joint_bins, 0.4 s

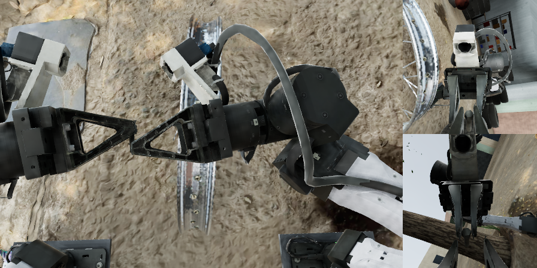R joints 47 77 60 29 -55 83, 157 61 558, -22 97 13, 27 18 -95, 29. L joints -27 53 70 -30 48 -61, 173 80 571, 24 -96 -15, -28 -22 93, 10. Camera 60 -1 870, 33 -2 -94, -3 -100 1

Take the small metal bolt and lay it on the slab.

120 123 122 131 123 132 84 144 126 129 116 142 138 0
